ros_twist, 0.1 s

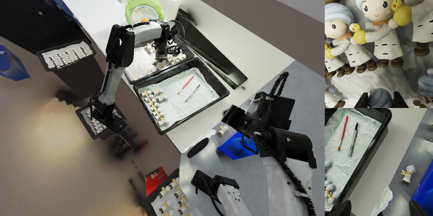R 237 -207 226, 51 30 -81, 10 -95 -29, 70. L 478 285 65, 16 18 -97, -75 -62 -23, 30. Camera -84 -90 721, 38 24 -90, 54 -84 0

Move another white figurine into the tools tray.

right_twist: {linear: {x: 0.000, y: 0.000, z: 0.000}, angular: {x: 0.00, y: 0.00, z: 0.00}}
right_gripper: {position: 0.070}
left_twist: {linear: {x: -0.001, y: 0.001, z: -0.005}, angular: {x: 0.00, y: 0.00, z: 0.00}}
left_gripper: {position: 0.015}
